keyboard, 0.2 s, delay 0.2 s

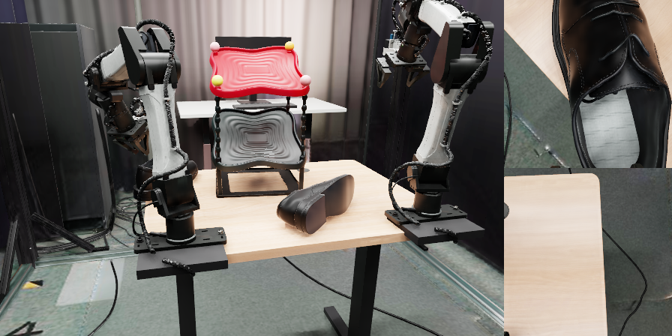R 437 99 1154, -8 86 50, 98 -1 19, 94. L -328 285 1052, 26 89 38, 88 -6 -48, 39. Camera 424, 0 31 95, 100 0 0

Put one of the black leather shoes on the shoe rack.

L> d2 f21 w4 x1
